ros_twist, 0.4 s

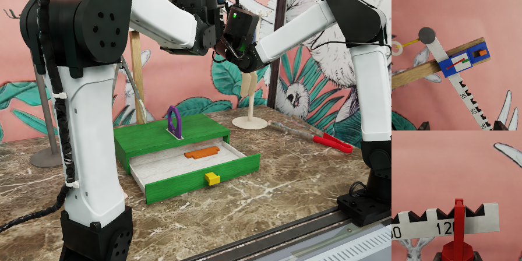R 518 -92 370, 95 10 29, 10 -100 2, 22. L 395 63 385, 98 21 6, 2 -35 93, 53. Camera -320 291 410, 84 -37 -38, -40 -91 0

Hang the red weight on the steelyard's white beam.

right_twist: {linear: {x: 0.001, y: 0.000, z: -0.015}, angular: {x: 0.05, y: 0.00, z: 0.00}}
right_gripper: {position: 0.000}
left_twist: {linear: {x: 0.000, y: 0.000, z: 0.000}, angular: {x: 0.00, y: 0.00, z: 0.00}}
left_gripper: {position: 0.053}
